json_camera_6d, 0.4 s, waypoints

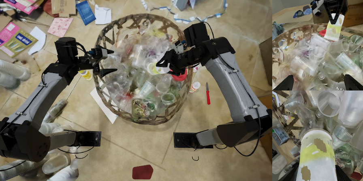R 119 -105 595, -61 13 78, 75 42 52, 53. L -104 -134 586, 93 -15 35, 18 98 -8, 82. Camera 964, -1 -25 -97
{"right": {"position": [0.119, -0.105, 0.595], "rotation": [0.262, -0.898, 0.355, 0.745, 0.422, 0.517], "gripper": 0.053}, "left": {"position": [-0.104, -0.134, 0.586], "rotation": [0.328, -0.138, -0.934, 0.184, 0.980, -0.080], "gripper": 0.082}}

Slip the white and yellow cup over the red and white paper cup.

{"right": {"position": [0.247, -0.091, 0.563], "rotation": [0.450, -0.859, 0.243, 0.750, 0.511, 0.420], "gripper": 0.050}, "left": {"position": [-0.206, -0.137, 0.614], "rotation": [0.417, -0.617, -0.668, 0.665, 0.707, -0.239], "gripper": 0.083}}
